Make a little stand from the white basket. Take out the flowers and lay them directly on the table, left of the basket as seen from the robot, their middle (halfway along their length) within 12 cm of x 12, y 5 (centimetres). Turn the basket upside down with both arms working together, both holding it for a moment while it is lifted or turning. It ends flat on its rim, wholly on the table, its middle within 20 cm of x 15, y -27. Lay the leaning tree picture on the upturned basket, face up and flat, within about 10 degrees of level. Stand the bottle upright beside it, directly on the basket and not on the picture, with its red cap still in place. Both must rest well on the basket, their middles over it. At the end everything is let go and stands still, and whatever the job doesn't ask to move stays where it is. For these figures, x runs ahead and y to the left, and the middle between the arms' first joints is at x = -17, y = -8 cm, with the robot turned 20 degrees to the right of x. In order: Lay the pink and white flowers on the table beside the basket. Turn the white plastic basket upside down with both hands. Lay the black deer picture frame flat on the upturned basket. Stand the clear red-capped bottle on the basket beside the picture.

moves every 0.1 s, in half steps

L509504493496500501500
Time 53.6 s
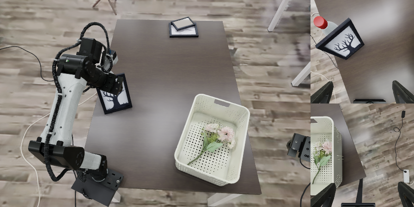C556 R615655307518587545592501460094 L453657376518589543593500462094

L515508487494498500500
L555518466485504500500
L593530446477512500500
L627542426470520504500
L636550417467520507500
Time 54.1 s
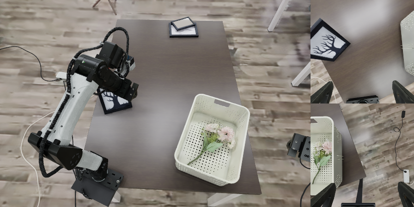C556 R615655307518587545592501460094 L471660369524591533586496449094

L637554413470518511500
L635552413475514514500
L633548414481510514493
L634544418487508512493
L638536423494506508486
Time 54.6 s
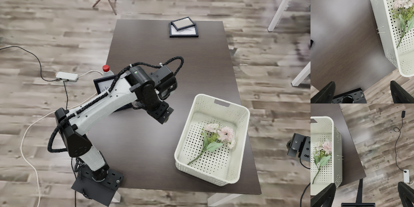C556 R615655307518587545592501460094 L502673349519598512574494433085

L644530427501504502490
L647534431503500497485
L647540431505498494490
L639562433503492497485
L633578433501488498490
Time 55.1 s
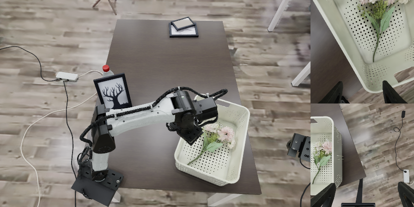C556 R615655307518587545592501460094 L530686331515598509569496428061

L605604445500484506485
L581620456497480511490
L550596477497482511491
L529566492498484509500
L516526499501490502500
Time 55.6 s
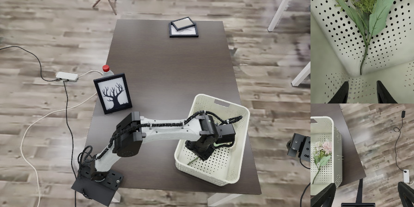C556 R615655307518587545592501460094 L541707324505600506574501433045

L512504499502492499500
L508498498
L506498498
L506498498
L506498498
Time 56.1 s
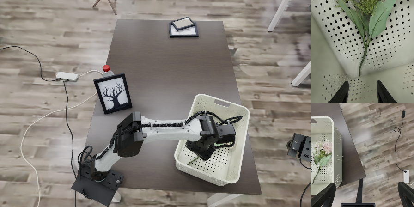C556 R615655307518587545592501460094 L542708324506600506576500435045

L504498499
hold
hold
hold
hold
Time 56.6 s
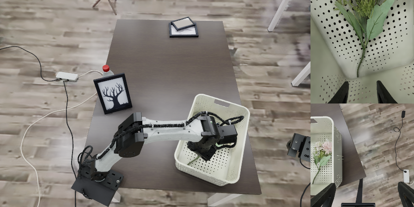C556 R615655307518587545592501460094 L543707324507600507576500435045

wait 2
L496502499
hold
L496502499
L504510499499502498500
L513518501500500494500
L515558500500500492500
L514598498500500492500
L503626497499500496500
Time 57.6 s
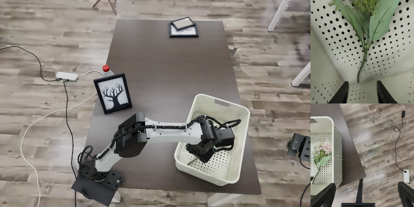C556 R615655307518587545592501460094 L542716324505600507576501435045

L505630496501500496500
L508602498501500496500
L506576498501500496500
L510538499500500494500
L509518502500500492500
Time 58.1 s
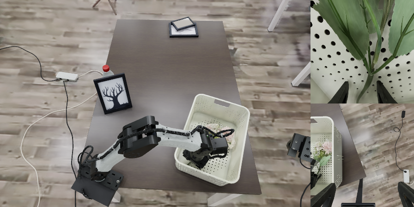C556 R615655307518587545592501460094 L541731323503600507576503435045

L506512500500500494500
L502512499
L498512501499500498460
L496512499499500498460
L496510499499500498478
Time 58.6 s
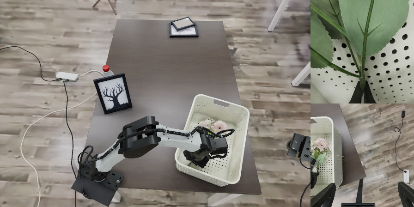C556 R615655307518587545592501460094 L541732323505600509576502435005

L497508497498500499495
L497508497498500499495
L497508497498500499495
L491500496497500503495
L487492498497500505495
L484454501496500509495
L484414503496500509495
L487362504496500507495
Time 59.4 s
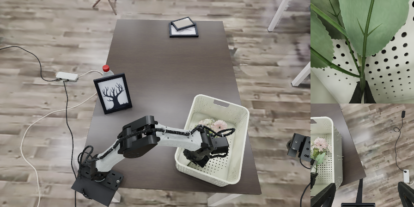C556 R615655307518587545592501460094 L541728323502600508576504435005

L493322504496498501495
L486300510495490489495
L471288517493482481495
L427296527492464479495
L397304540491448477495
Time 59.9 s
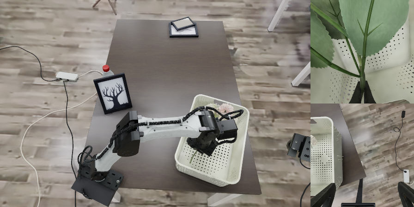C556 R615655307518587545592501460094 L541698327510599508581497442005

L356350543493432483495
L333398542493424491496
L323482536490416503496
L333538535490410509496
R485516500499506504500 L362582535491402507496
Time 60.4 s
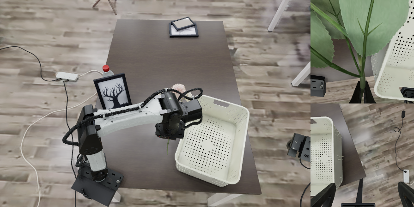C556 R615655307518587545592501460094 L508691334502600508599499488005

R469530501498512507500 L397598538498398501496
R425568499494512516500 L431608541505392490496
R390590494493514519500 L448614544512388482496
R368606488493510521484 L460612541515398481496
R364610489495510520484 L469610536518410482496
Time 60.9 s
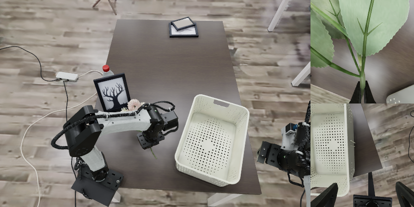C556 R593674305504593535593510464084 L488719337490599503587507549005

R391594490496508516460 L489586528516438485496
R416574491496506509466 L500570523513460488496
R460536499503510503468 L506546521510478493496
R488512503506512500485 L499534517508488498496
R506496505508512498492 L496514516506492498496
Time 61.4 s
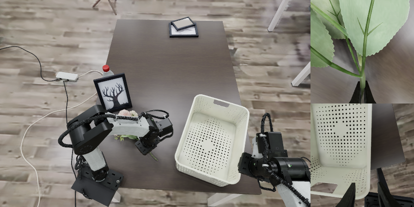C556 R578687303497595530592514464033 L487733338493600505576502565005

R509492502507508496500 L496502514504494499496
R508494498505506496500 L493498512504494501528
R508496498503506497500 L493498510502496501528
R508496498503504497500 L492498509502496501519
R507498496 L490498507
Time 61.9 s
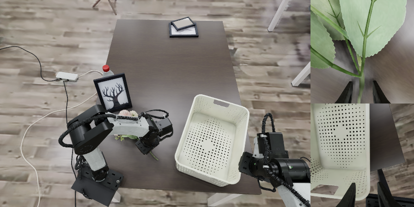C556 R578687304498595532592514462033 L487733339494600507575500566032

R505500496 L491498505
L492498502
L496498501
L496496499
L498496499
L498496499
L498496499
L498496499
L498496499
L498498499
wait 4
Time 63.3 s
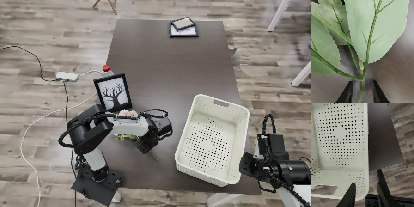C556 R579687303499595532591514462033 L486733340493599507574500567032

R500502506502498499500
R499506513504498499500
R500524523506498500500
R503540530508498500500
R502558535506498500500
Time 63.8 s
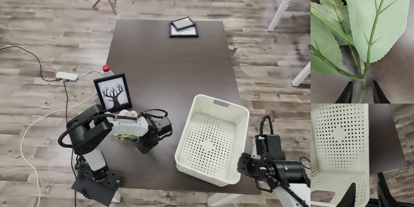C556 R579692305499594534591514462033 L486733340493599507574500567032

R501564541506498500500
R501568539504498499500
R502572537502498499500
R501556527500498500500
R499540519500498500500
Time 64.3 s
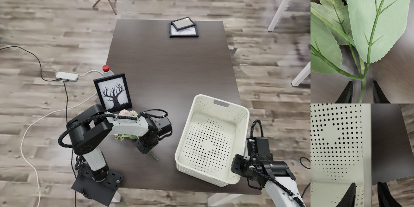C556 R579706308499595532591513462033 L486733340493599507574500567032

R500518515
R501510510
R500506508500498500468
R499506504498498501468
R501506502496498501487
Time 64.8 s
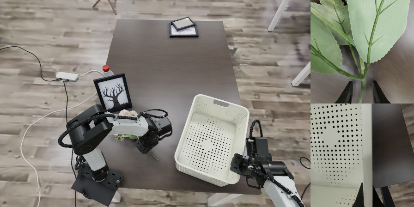C556 R579707310500594534591514462005 L486733340493599507574500567032

R499506502
R499506502
R498506501
R497504503496486501496 L491486492497502505500
R493502504496476501496 L482474487495502510500
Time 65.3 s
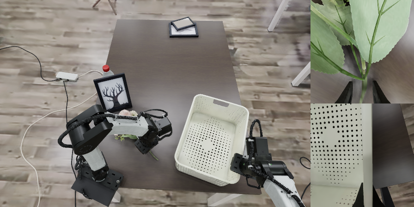C556 R579707310500594534592514463006 L485732339492599507574502567032

R493494521496454501496 L481422485494520508500
R493488533498436501496 L487376485494536502500
R488488551498420501496 L498328499500560485500
R480488560499412502496 L495308504502578479500
R467488568499406504496 L505314526508598479500
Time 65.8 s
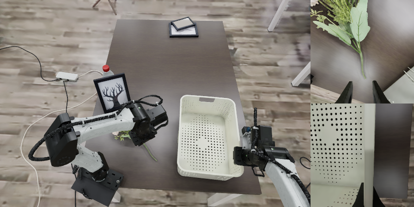C556 R581707320491595530599511495006 L484705341502599512588492547032

R462490569498404507496 L523328543513612480500
R452490570498404507496 L560374578515624487500
R445492568496406507496 L586410604517632493500
R436492566496412507496 L613458626518638499500
R430492566496418507496 L630488635518640499500
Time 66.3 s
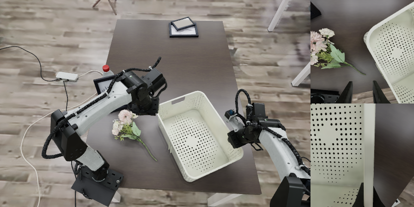C556 R577707339479595522590510543006 L493684361516597516597487481032

R437492543494438508496 L636510634519636493500
R452492520494456508496 L643518636519630486500
R468492497494474508496 L621522609516602483500
R476492488494482508496 L604522587513576482500
R477492486494486508496 L574510547509550481500
